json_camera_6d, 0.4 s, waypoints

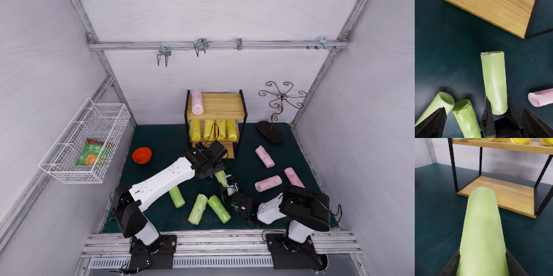R 89 229 860, -39 -50 77, 91 -34 24, 42. L 15 143 779, 16 24 96, 92 -40 -5, 81. Camera 892, -1 -65 -76
{"right": {"position": [0.089, 0.229, 0.860], "rotation": [-0.139, -0.796, -0.589, 0.910, -0.337, 0.240], "gripper": 0.042}, "left": {"position": [0.015, 0.143, 0.779], "rotation": [-0.372, -0.884, 0.283, 0.915, -0.400, -0.048], "gripper": 0.081}}

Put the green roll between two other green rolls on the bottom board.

{"right": {"position": [0.111, 0.221, 0.856], "rotation": [-0.029, -0.793, -0.609, 0.958, -0.196, 0.210], "gripper": 0.000}, "left": {"position": [-0.004, 0.202, 0.755], "rotation": [-0.235, -0.966, 0.107, 0.972, -0.236, 0.007], "gripper": 0.082}}
